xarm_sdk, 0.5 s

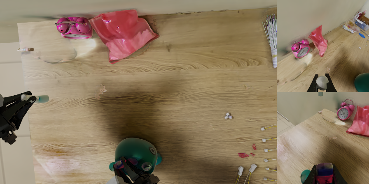R 193 143 144, 49 73 -48, 84 -54 4, 26. L 323 372 230, 70 -54 -47, -48 -84 26, 13. Camera 480 134 809, -14 2 -99, 24 -97 -5
right.set_servo_cartesian([193.4, 143.3, 144.5, 175.1, -61.1, 61.7])
right.set_gripper_position(241)
left.set_servo_cartesian([323.5, 371.9, 229.7, 151.0, -57.8, -4.6])
left.set_gripper_position(124)

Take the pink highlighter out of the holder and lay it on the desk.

right.set_servo_cartesian([197.9, 154.4, 215.2, 174.7, -61.1, 62.1])
right.set_gripper_position(132)
left.set_servo_cartesian([323.4, 371.9, 229.7, 151.2, -57.9, -4.8])
left.set_gripper_position(0)
